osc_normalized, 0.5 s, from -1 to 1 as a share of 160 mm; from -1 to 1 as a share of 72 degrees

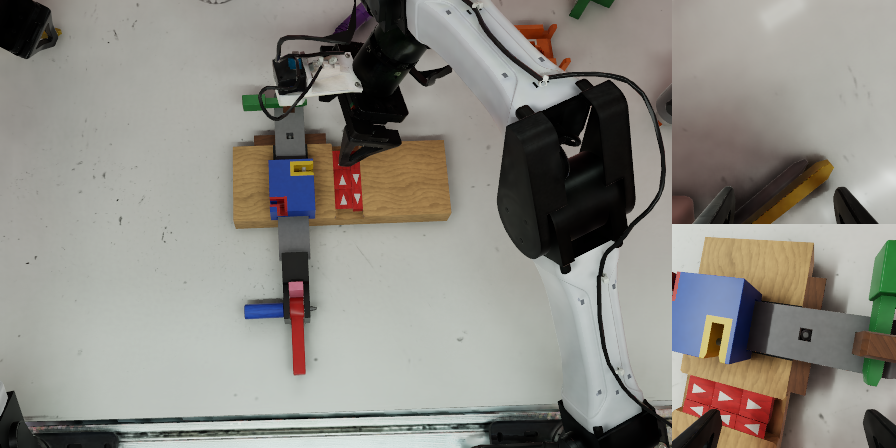R 379 -43 59, -24 41 -88, 96 22 -17, 92. L 539 348 21, 30 -18 -93, -51 -86 0, 59. Camera 0 0 854, 31 -5 -95, -3 -100 4

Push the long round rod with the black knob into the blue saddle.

[0.000, 0.000, 0.000, 0.000, 0.000, 0.000, -1.00, -0.002, 0.005, -0.001, 0.001, -0.001, 0.001, -0.30]
